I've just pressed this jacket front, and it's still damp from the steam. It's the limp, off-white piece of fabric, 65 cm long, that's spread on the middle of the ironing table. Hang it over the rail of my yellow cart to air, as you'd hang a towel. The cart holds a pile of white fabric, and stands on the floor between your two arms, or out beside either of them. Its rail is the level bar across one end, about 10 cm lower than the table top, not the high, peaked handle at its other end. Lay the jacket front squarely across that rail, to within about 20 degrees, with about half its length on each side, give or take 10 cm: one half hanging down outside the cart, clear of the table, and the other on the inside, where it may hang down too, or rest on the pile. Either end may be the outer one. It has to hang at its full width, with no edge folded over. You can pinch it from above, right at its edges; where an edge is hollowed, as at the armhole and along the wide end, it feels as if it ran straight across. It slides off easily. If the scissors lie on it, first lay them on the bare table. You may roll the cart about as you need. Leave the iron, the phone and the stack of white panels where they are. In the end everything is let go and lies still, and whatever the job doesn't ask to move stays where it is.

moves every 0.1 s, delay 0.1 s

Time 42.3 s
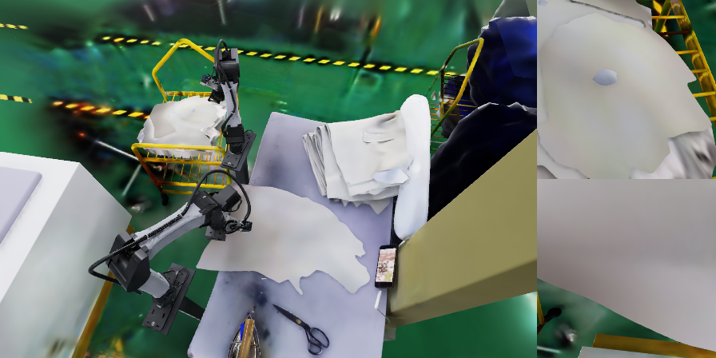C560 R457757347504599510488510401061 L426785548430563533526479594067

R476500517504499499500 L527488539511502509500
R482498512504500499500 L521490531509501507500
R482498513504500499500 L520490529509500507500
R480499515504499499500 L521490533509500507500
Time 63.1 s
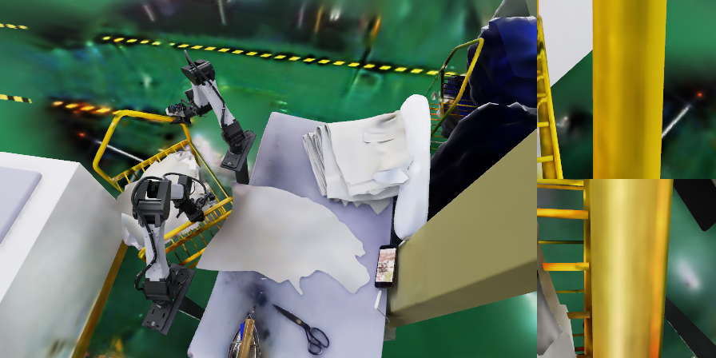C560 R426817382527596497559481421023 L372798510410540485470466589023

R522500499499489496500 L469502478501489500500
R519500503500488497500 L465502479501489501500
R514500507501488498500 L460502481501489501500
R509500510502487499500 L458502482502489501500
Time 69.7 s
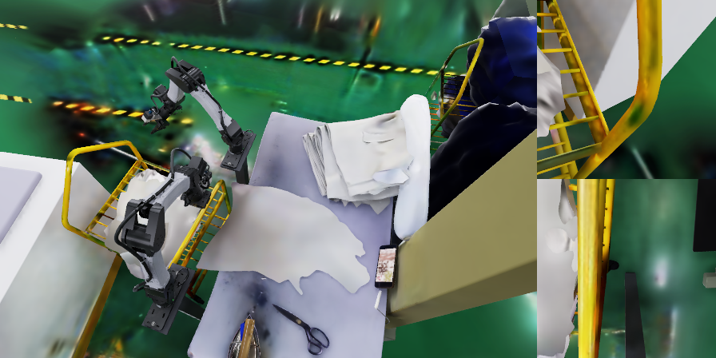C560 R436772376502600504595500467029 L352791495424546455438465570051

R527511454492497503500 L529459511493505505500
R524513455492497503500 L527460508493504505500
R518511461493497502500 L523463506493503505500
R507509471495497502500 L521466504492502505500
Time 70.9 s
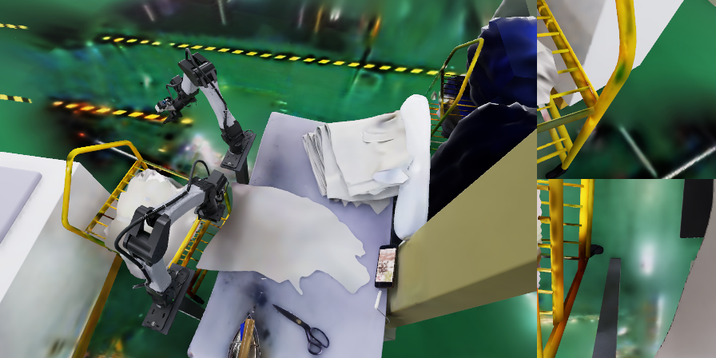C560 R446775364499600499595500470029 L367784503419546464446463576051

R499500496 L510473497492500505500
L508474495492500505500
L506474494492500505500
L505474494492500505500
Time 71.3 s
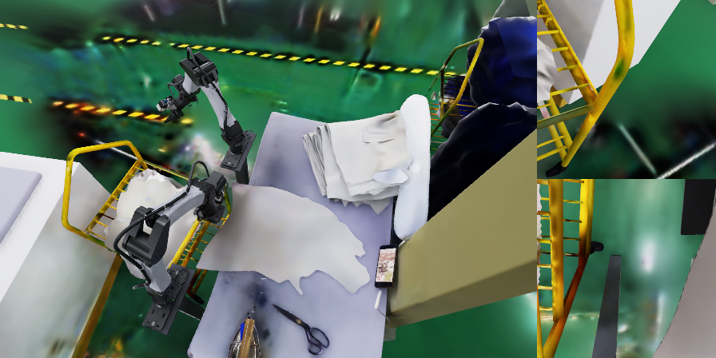C560 R445775363499600499595500470029 L368783503419546465446464576051

L504473495492500505500
L504473495492500505500
L503476496493500505500
L502484496493499503500
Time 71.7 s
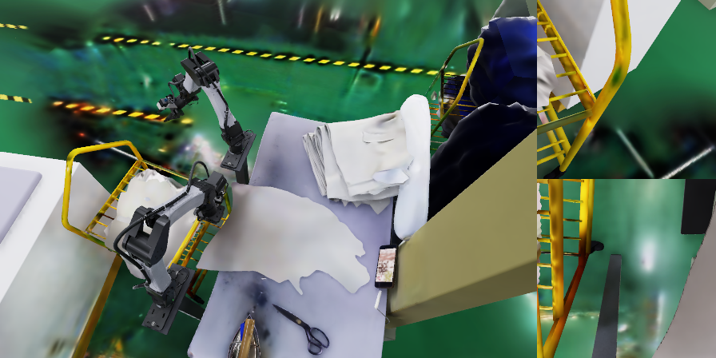C560 R445775363499600498595500470029 L369778503417542464448463577051

L502493495494499501500
L501498497497499500500
hold
hold
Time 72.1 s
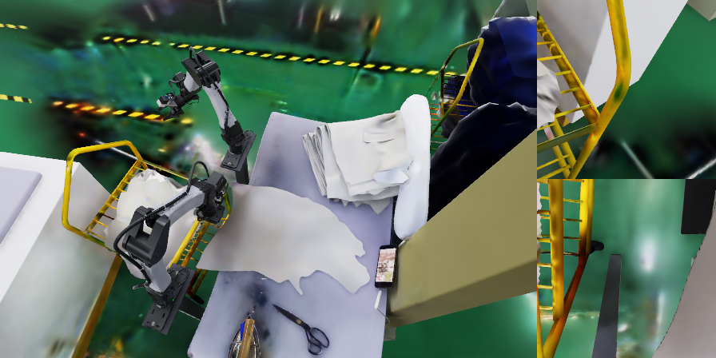C560 R445775363499600498595500470029 L369777502417540461448466578051

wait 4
L499499502
L499499502
L499499502
L499499502
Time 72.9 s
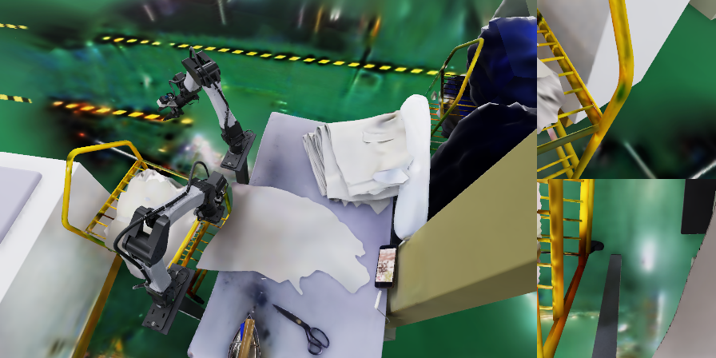C560 R445775363499600498595500470029 L370777502417540461447467578051

L499499502
L499499502
L499499502
L499499502
L499499502
R502509500 L499499501
R503516500
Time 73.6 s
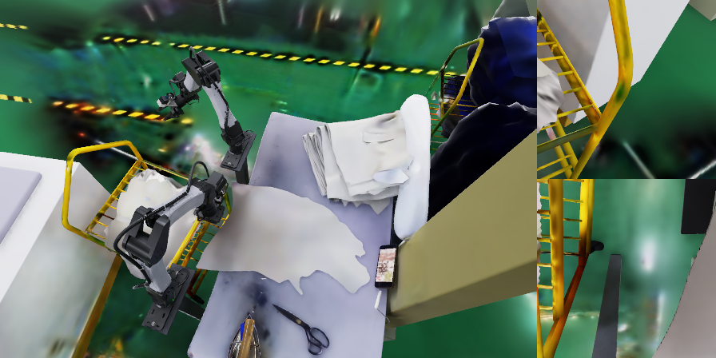C560 R445775362499600498595501470029 L369777502417540461447466578051

R503520499
R503520500
R502520499
R501520499497500502500
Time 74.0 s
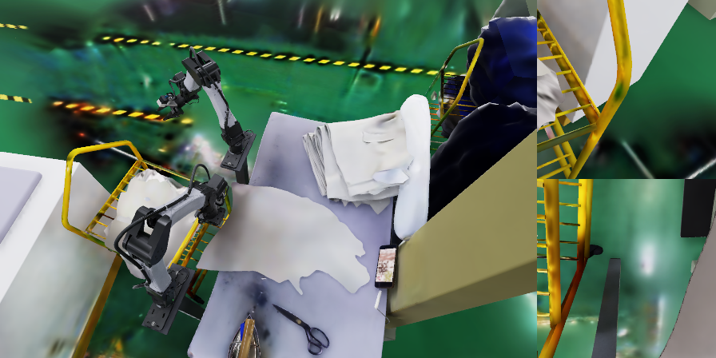C560 R446778362500600500595500469029 L369777502417540462448466578051

R500520499497500502500
R500519500
R500519499
R500518499
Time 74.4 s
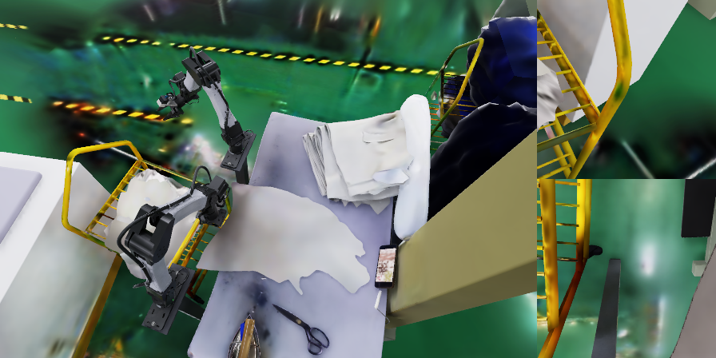C560 R446782362500600500595500469029 L369777502417540462448466578051

R500516499
R500513499
R500511499498499501470
R500510499498499501470
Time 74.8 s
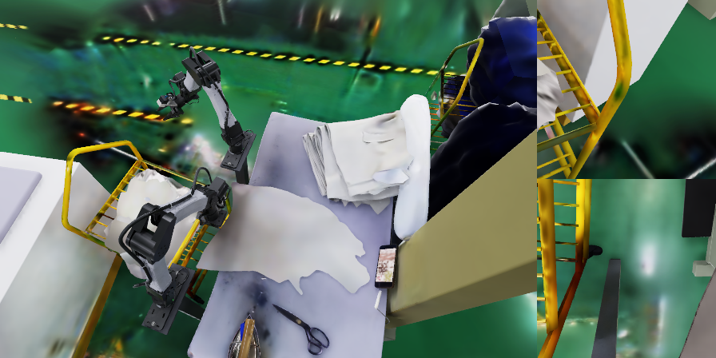C560 R446783362499600499595500469009 L369777502417540462448466578051

R500510500498499501491
R500510500
R500508500
R500504500
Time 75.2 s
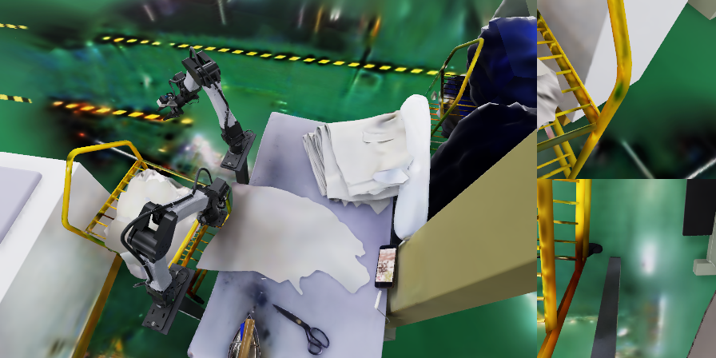C560 R446785362499600498595501470000 L369777502417540462448466578051

hold
hold
hold
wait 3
R500500501500500500532
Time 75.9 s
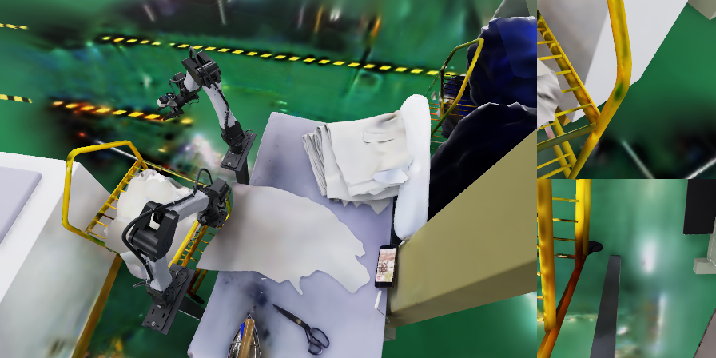C560 R446786362498600497595501470000 L369777502417540462448466578051

R500500500500500500532
R501500501500500500519
hold
hold
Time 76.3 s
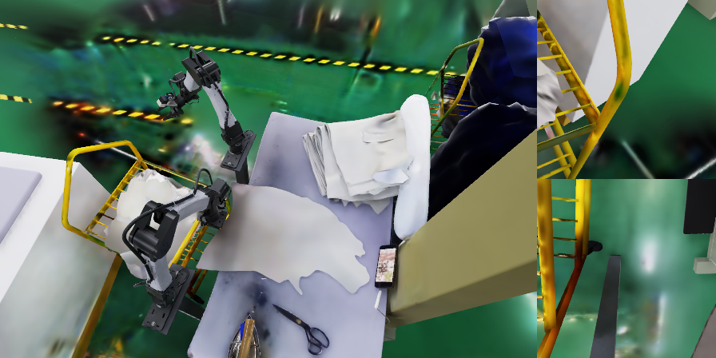C560 R446786362498600497595501470031 L369777502417540462448466578051

hold
R501502501
R502505501
R502506500
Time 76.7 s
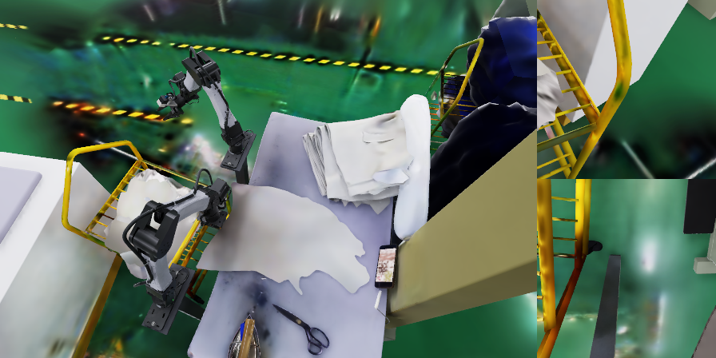C560 R447786362499600498595501470031 L369777502417540462448466578051

R501504499
R499502498
R499502498500500500469
R499502498500501500469
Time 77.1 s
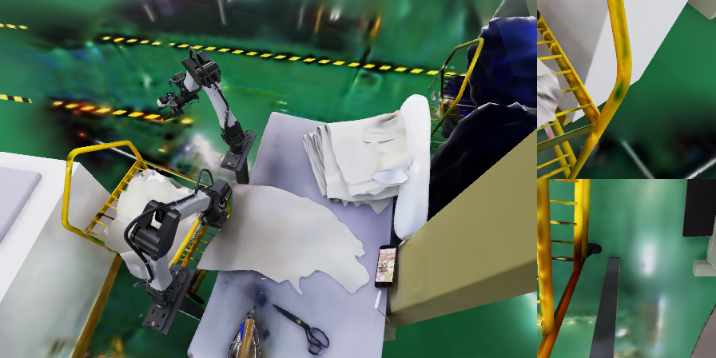C560 R447787363499600498595501470010 L369777502417540462448466578051

R498502497500500500490
R498502496
R499501497
hold
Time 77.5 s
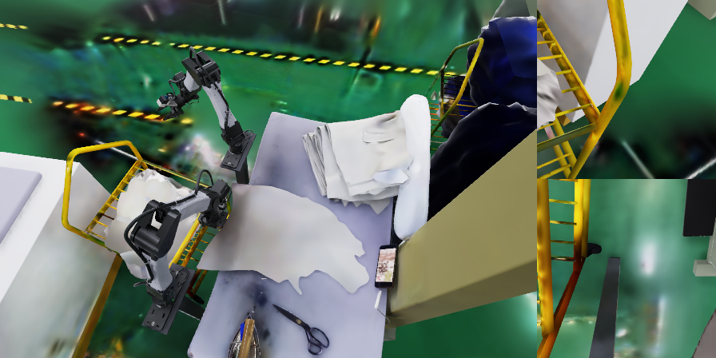C560 R447788362499600498595501470000 L369777502417540462448466578051

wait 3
R500498500
R500498501
R500498501
R500498501
R500498501
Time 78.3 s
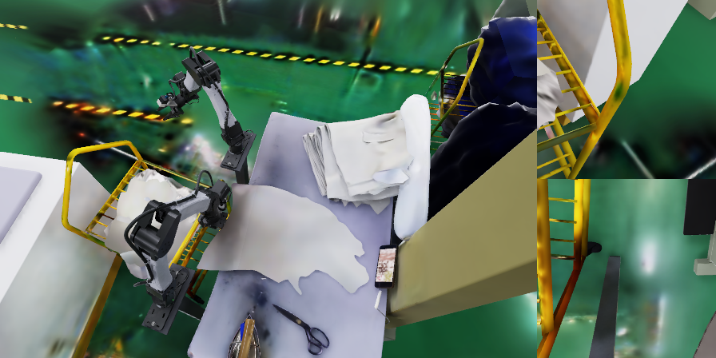C560 R447788361498600497595501470000 L369777502417540462448466578051

R500498501
R500498501
R500498501
R500498501
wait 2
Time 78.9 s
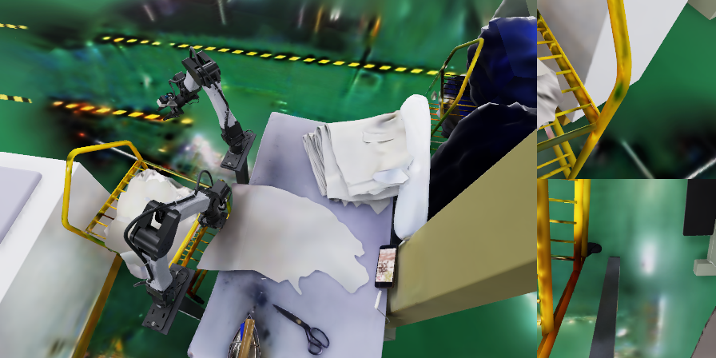C560 R447788362499600498595501470000 L369777502417540462448466578051

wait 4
R500490500
R500480500499501500500
R500475509500501500540
R503475522502501499540
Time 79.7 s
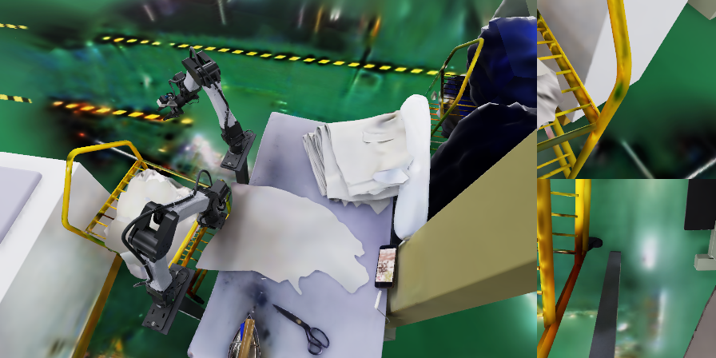C560 R446784360497600495595501470016 L369777502417540462448466578051

R504483521503500498534
R501492514501500499512
R499498506499501500505
R500499506
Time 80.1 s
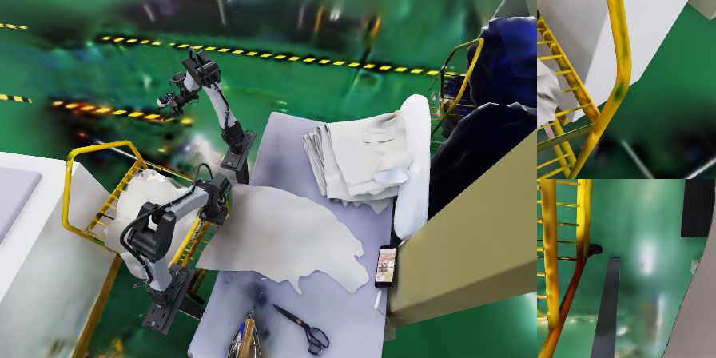C560 R447780364499600498595501470050 L369777502417540462448466578051

R500500506
R500500506
R499501504
R499503501
